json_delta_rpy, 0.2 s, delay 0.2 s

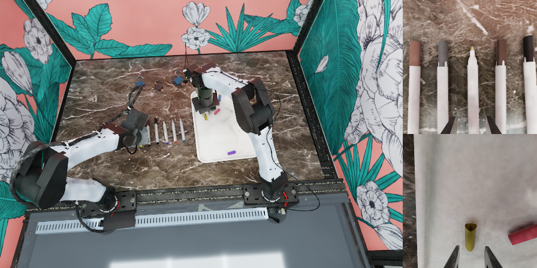R 358 -83 36, -2 -1 -100, 24 -97 1, 25. L 259 206 40, 48 8 -87, 13 -99 -2, 29. Camera -193 -45 888, 47 -1 -88, -6 -100 -2

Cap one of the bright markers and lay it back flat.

{"right": {"position": {"x": -0.1, "y": -1.0, "z": -5.3}, "rotation": {"roll": -0.2, "pitch": 0.3, "yaw": -0.3}, "grip": 0.29}, "left": {"position": {"x": 3.6, "y": 0.6, "z": -5.3}, "rotation": {"roll": 0.1, "pitch": -0.1, "yaw": 0.0}, "grip": 0.33}}
